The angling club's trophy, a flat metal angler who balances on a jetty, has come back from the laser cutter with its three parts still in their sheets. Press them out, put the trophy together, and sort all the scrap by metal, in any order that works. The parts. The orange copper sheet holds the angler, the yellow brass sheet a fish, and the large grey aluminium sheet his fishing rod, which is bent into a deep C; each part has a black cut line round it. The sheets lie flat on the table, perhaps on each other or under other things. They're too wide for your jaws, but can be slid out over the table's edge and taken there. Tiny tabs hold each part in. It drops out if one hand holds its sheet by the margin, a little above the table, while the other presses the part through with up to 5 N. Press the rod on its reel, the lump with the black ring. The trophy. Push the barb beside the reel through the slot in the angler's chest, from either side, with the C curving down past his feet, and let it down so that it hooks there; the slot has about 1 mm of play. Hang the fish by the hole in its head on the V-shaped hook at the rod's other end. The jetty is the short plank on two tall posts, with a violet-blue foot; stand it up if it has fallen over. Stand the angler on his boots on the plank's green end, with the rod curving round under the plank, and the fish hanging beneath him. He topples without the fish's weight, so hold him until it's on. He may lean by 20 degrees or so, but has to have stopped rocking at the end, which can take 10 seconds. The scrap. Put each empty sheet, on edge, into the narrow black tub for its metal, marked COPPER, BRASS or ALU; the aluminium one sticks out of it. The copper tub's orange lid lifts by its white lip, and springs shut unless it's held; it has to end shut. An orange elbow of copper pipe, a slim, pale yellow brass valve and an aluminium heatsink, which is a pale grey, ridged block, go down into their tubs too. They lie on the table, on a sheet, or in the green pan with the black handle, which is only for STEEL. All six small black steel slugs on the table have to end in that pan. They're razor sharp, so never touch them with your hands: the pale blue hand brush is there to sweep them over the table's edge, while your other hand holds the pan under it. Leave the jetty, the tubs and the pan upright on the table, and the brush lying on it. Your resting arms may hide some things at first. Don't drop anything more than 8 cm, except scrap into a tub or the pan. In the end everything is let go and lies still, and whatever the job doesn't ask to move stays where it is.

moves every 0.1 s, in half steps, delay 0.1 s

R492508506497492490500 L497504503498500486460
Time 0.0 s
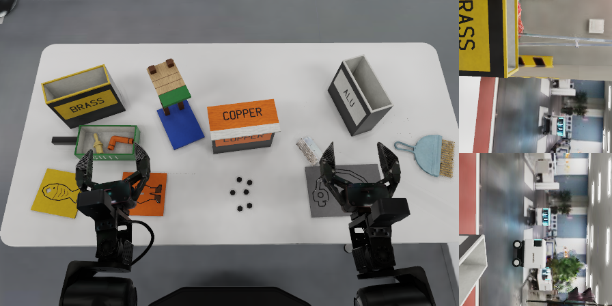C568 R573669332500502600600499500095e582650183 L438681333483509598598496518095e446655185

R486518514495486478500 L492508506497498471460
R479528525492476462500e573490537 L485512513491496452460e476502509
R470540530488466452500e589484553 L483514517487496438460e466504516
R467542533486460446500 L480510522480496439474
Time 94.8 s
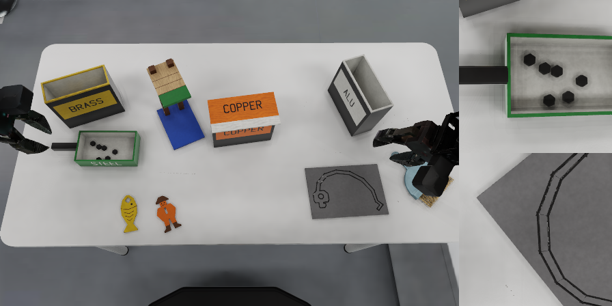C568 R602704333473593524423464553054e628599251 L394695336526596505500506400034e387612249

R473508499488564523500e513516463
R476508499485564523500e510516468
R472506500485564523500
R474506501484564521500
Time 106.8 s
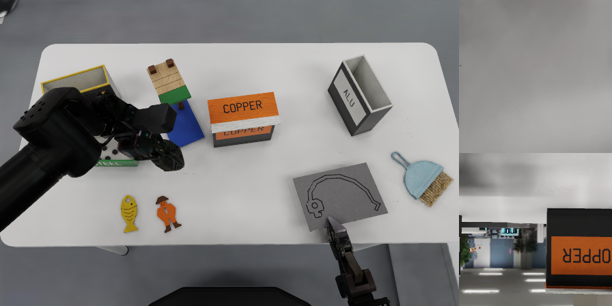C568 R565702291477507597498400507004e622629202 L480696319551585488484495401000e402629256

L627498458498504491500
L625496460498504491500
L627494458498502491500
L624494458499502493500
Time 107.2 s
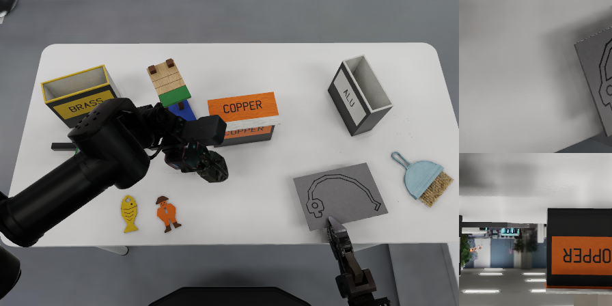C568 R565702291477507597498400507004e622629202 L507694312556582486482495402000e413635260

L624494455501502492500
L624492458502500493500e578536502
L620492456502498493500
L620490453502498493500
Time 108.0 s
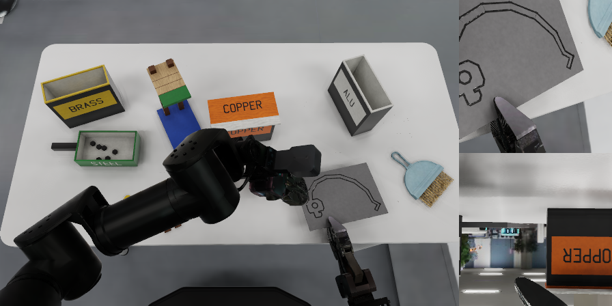C568 R565702291477507597498400507004e622629202 L549690299563577489483500401000e440645262

L497506500
L497506500
L497504500
L497504500
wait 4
L512516498
L521530498
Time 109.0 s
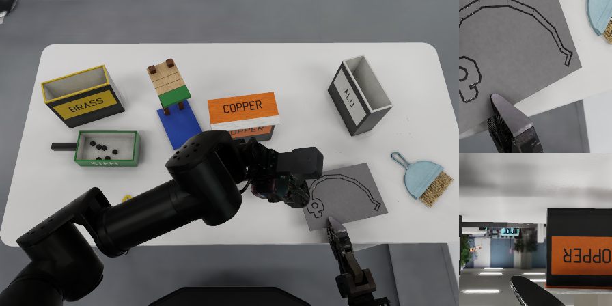C568 R565702291477507597498400507004e622629202 L550691299563577490484500401000e441646261

L530538493
L532542494
L522534495
L512524495e504494507
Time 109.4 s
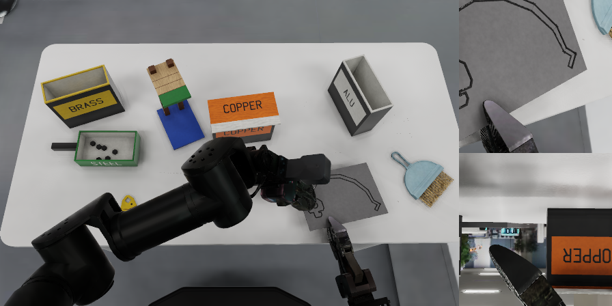C568 R565702291477507597498400507004e622629202 L555699298563577490483500401000e445647260

L504518499e499492511
L500516503
L498518501
L500518500
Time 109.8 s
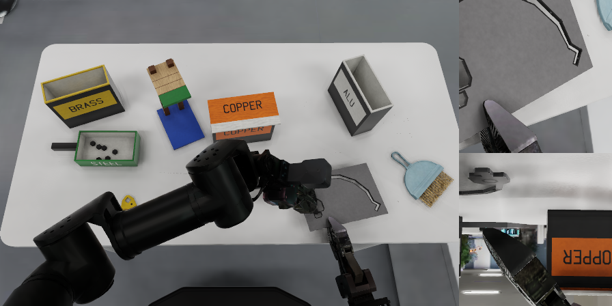C568 R565702291477508597498400507004e622629202 L556702298564576489483500401000e445647261

R498496501 L498516501
R498494501 L494512502
R497494503 L494510502
R497494503 L493510504
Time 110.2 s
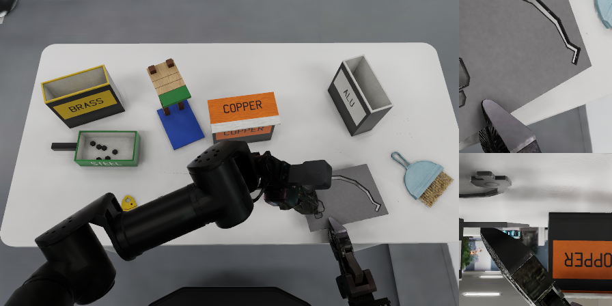C568 R566703291477508597498400508004e622629202 L557703297564576489482500402000e445647261

R498494501 L493510504
R498494501 L493510504
R497496503 L493510504
R498496501 L493510504
R498496501 L493484504
L493460504
L457460505509504492540
R507514499 L424468504519510482540
R512496514497508503497 L388500498520502480540
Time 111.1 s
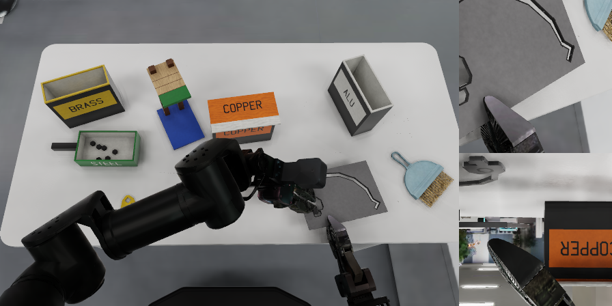C568 R564700291476505597499400505004e622629202 L551697298566574491481506402016e438646259

R513470531501514507497 L382510490521498475536
R514432557506522516497 L372518485509484477525
R519416573504528523497 L372514491500472479514
R519402581506528529497 L377508491490458479505
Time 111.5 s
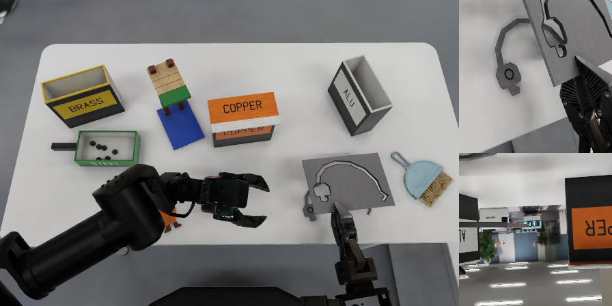C568 R568692300488503599508400504004e622629202 L526700297578563505490519402058e410645240

R521398581507526530497 L371510493479444481500
R524396584506522535497 L384508493470440486500
R525394586505518537497 L395510497467438491500
R524394590505512543497 L409506501468438496500
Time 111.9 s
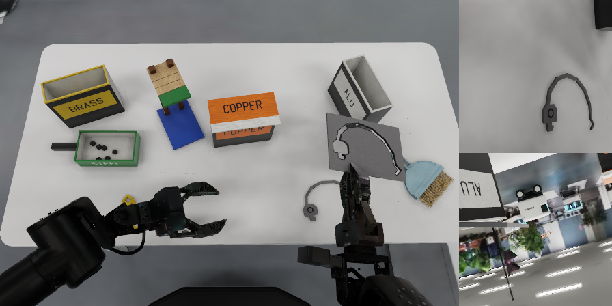C568 R572672317506500600531405498004e622630204 L500702297578556528533502406061e394637220

R522398591505508546497e494510508 L412508501466438500500
R522398597505498553497e498504507 L416504503467438504500
R523404598503490560497 L416506503468438509500
R529416590502482561497 L418502502471440512500
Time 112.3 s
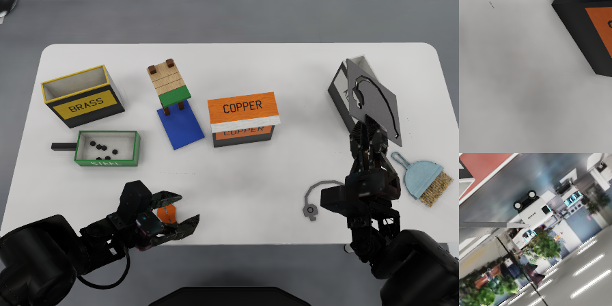C568 R575653336507503600565424498004e622631206 L481705298558567546573482434061e391633209

R527430585500474562497 L413502500472440516500
R533456567500468555497 L411500500473440520500
R534472553497464552497 L409500498471440522500
R533494533495472538497 L409500498474440522500
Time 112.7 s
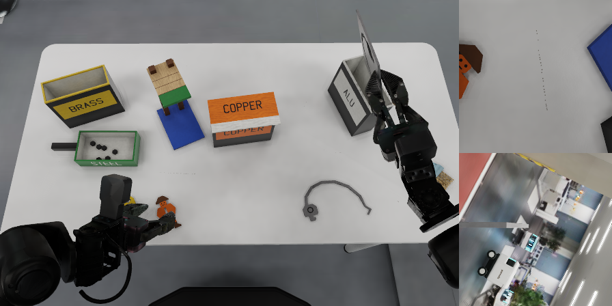C568 R577641351481502598590461518004e623630208 L462707296524585547596484478061e397639204

R528496521498480525497 L411502500474442522500
R511502509498490513497 L436502496479458515500
R510500505 L456500503488472510500
L480500501495486504500
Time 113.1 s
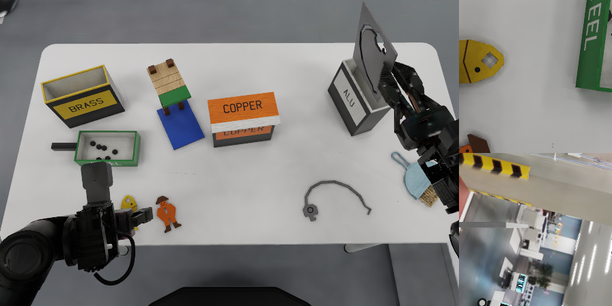C568 R581640355470500595592475529004e623630209 L445708294495594535599499516061e405647205

Le493496504
L504498502e491494505
hold
L506498500
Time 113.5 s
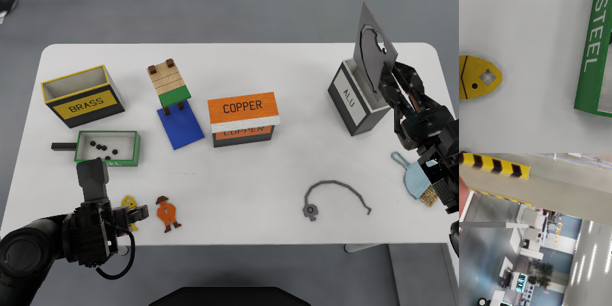C568 R581640355470500595592475529004e623630209 L443708294493594534598501520061e405646206

L504498502
hold
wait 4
L500504503
L500510506
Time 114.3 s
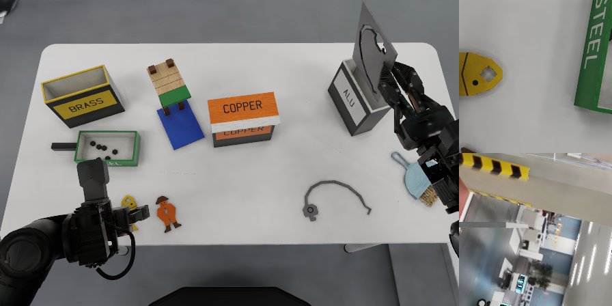C568 R581640355469500595592476530004e623630209 L443708294494594534598500519061e405646206

L497512505
L498512507e488492510
L498514507e485490513
L497512505
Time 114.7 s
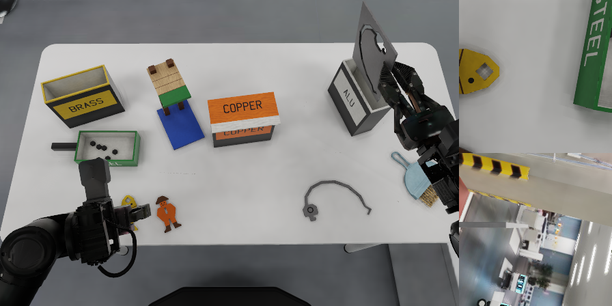C568 R581640355469500595592476530004e623630209 L443710296494594534598499519061e404646207

L498512504
L497514505
L498510504
L498508501
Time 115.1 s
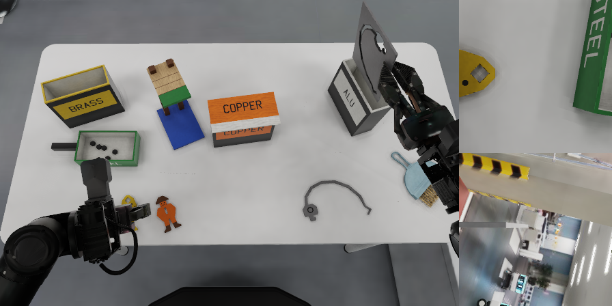C568 R581640355469500595592476530004e623630209 L443713296494594534598500519061e403645208

L498510501e491494508
L500514500e490492506
L497514500
L498512501
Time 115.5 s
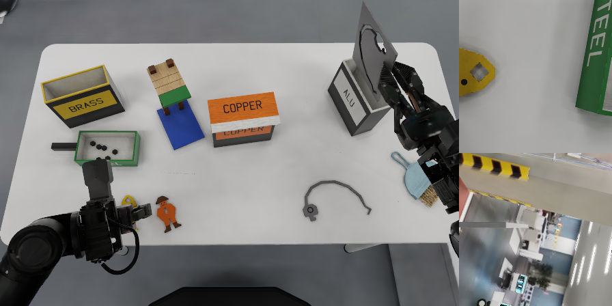C568 R581640355469500595592476530004e623630209 L443714297494594534598499519061e402645209

L497512500
L498512501
L500500500
L500500500
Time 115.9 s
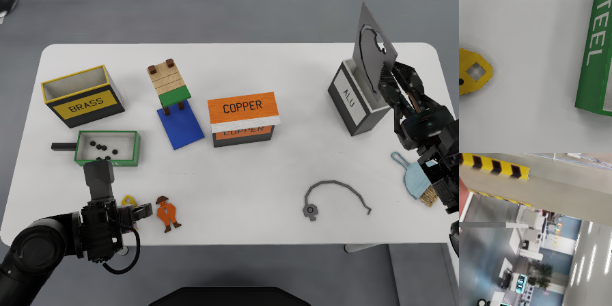C568 R581640355469500595592476530004e623630209 L443715297494594534598499519063e402645209

hold
hold
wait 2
R503508500 L497496497
R504518502 L496488493
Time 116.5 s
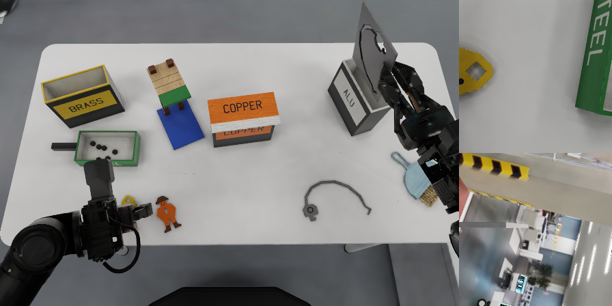C568 R581640355469500595592476530004e623631209 L443715297494594534598500519062e402645209

R504528502 L496490495501500502464
R503530500 L497496500501500502464
R504528502 L497500500500500500472
R504528502 L499500498500500500488
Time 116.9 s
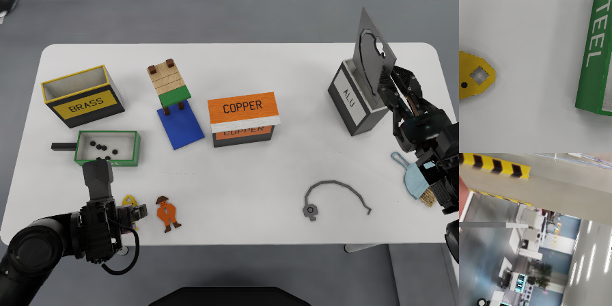C568 R583645355470500595592476530004e621632210 L443714297493594534598500519039e402644209

R503528500 L499500498500500500488
R503530500 L499500498500500500488e488490505
R505540503 Le488490505
R508548504
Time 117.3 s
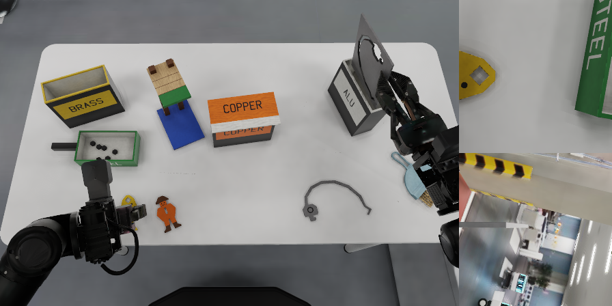C568 R584650356469500595592476530004e619635210 L442714296493594534598500519039e401644209

R511558504
R511562504
R511556504
R508548504
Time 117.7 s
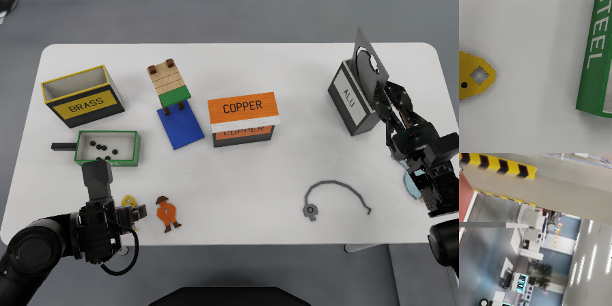C568 R587661357469500595592476530004e615639212 L443714296493594534598500519039e401643209

R504526502500498500517
R500512500498498501517
R499506498500500500513
R499508498499500498505
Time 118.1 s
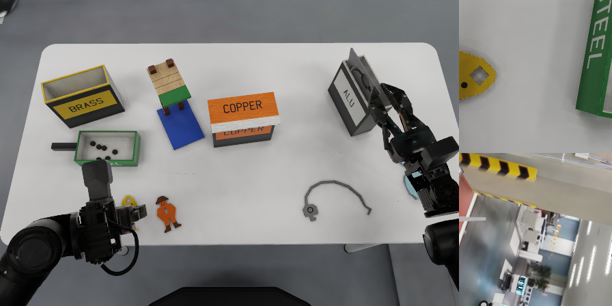C568 R587664357469499595592476530017e613641214 L443714296493594534598500519039e401643209

R499510498
R499510498
R499506498
R499506498
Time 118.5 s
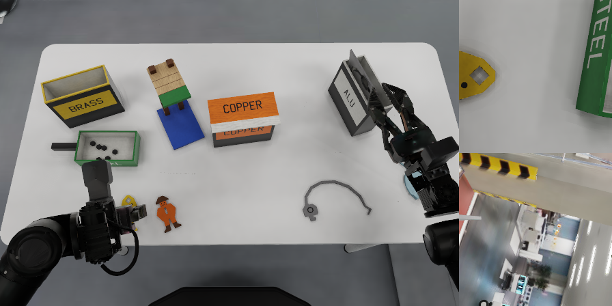C568 R587664357469499595592476530020e613641213 L443714296493594534598500519039e400643209

R499504498
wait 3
R506492479 L500478500
R512480458 L500454500
R507488440501486486540 L494442508
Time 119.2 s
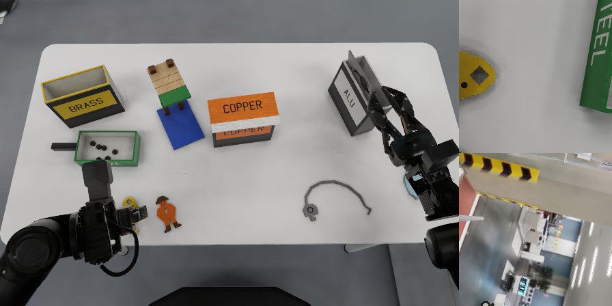C568 R588664354469500595592476530020e615639211 L444712295494594533598499519039e400643210

R492500428502472475540 L493442511
R478526437502462462530 L494464508e473474515
R467546449503454453512 L495486507e472474513
R465550456503452451500 L497496503
